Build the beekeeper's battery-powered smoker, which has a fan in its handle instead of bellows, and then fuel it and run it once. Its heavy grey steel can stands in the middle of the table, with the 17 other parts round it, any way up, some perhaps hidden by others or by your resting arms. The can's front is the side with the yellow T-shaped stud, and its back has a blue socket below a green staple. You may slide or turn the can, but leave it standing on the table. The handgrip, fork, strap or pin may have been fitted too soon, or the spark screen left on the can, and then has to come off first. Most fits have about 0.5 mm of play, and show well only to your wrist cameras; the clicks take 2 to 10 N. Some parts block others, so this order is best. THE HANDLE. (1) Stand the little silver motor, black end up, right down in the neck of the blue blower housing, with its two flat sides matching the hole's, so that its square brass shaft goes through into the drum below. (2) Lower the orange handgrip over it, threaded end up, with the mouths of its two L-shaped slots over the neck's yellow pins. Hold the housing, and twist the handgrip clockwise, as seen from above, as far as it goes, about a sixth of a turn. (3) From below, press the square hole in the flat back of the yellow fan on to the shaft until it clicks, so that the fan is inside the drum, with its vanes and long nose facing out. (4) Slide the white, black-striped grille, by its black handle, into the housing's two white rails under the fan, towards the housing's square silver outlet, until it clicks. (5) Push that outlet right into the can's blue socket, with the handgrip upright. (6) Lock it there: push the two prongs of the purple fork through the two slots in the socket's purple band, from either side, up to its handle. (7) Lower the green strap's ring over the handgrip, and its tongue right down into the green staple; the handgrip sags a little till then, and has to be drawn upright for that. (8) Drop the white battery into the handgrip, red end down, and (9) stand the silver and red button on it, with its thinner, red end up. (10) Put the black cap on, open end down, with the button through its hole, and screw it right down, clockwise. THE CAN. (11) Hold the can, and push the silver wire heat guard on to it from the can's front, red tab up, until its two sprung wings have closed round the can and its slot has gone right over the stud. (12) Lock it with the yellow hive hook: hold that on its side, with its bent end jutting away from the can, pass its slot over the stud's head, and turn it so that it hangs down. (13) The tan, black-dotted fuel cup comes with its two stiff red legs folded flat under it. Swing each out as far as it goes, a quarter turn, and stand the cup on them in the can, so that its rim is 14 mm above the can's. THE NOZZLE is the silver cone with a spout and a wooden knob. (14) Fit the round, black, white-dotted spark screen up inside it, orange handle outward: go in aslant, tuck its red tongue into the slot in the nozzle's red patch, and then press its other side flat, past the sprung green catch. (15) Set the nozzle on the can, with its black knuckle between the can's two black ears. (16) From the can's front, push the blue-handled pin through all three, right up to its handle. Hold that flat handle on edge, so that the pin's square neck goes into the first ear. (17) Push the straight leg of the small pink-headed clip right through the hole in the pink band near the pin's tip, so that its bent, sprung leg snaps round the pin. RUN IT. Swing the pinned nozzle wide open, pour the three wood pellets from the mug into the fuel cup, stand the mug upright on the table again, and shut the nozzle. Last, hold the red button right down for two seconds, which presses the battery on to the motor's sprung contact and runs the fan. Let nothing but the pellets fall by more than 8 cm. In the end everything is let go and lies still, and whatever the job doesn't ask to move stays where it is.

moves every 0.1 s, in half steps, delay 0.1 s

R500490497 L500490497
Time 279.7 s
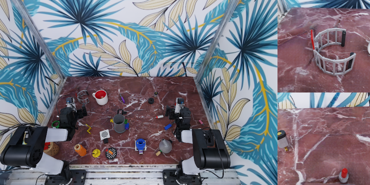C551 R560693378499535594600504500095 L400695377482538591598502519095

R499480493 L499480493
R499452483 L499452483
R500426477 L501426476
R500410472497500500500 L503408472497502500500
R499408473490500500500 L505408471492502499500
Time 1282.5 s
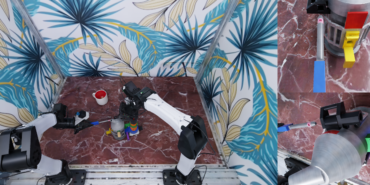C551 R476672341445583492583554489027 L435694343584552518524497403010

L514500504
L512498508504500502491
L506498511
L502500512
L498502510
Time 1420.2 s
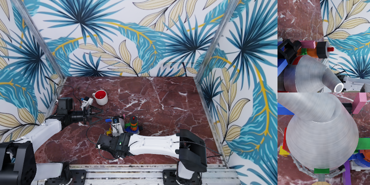C551 R475687327487576564598498521016 L452672347596523517524403494094

L499504496
R500496500 L499504496
R501494502 L499504496
R501494502 L500502497
R501494502
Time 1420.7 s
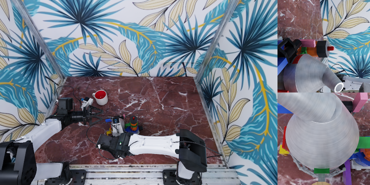C551 R475687326487576563598499521016 L452673346596522517523403495094

R501494502
R500498500
R500502500
R502506499
R500508497
R500508497
R500508497
R500506497
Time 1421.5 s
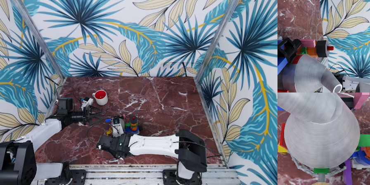C551 R476689326487576563598499521016 L452673346596522517523403495094

hold
hold
hold
hold
hold
R503498503502500499514
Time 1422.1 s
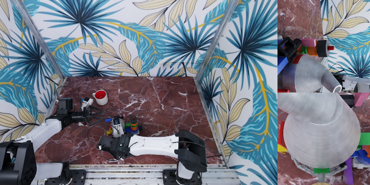C551 R476690326487576563598500521016 L452673346596522516523403496094

R503498503502500499509
R501498502502500499505
hold
hold
R503498503
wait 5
R503492495
R504486489
R506470479
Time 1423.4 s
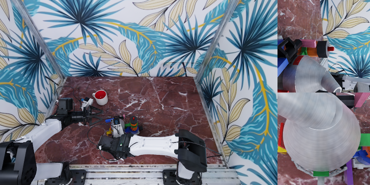C551 R476690326486576563598500521026 L452673346596522516523403496094

R508452468
R511424473498500501500
R515402483495498504500
R530398512484494500500
R542410533475488495500
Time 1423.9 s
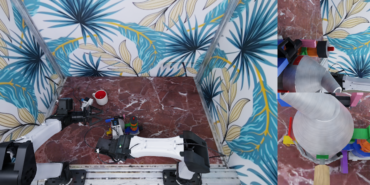C551 R477684322488577562597497523026 L452673346596522516523403496094

R554438551466480486500
R557462554459472481500
R540478530465470485500
R533482525463466486500
R527484524462464487500
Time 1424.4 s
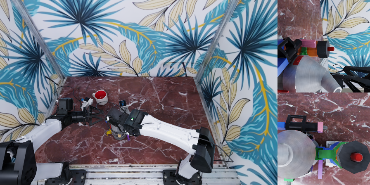C551 R487671335490587547596496527026 L452673346596522516523403496094

R517490517468470490500
R519494518470472491500
R518496509470472491500
R512492508472476494500
R513492513476480496500
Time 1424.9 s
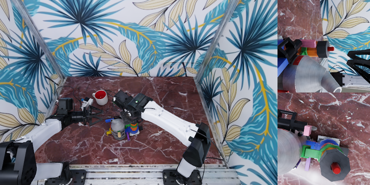C551 R492669343491595531592496540026 L452673346596522516523403496094

R511496504479480496500
R508496501480482498500
R506500501483486498500
R502504499484488500500
R499504496487490500500
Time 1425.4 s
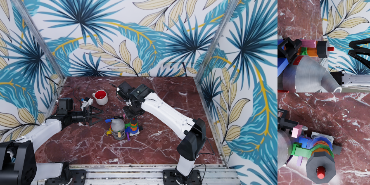C551 R495668346493597522588496547026 L452673346596522516523403496094

R497506493490492503500
R495508494494494505500
R492506493494496505500
R493508495494498505500
R493506495495498507500
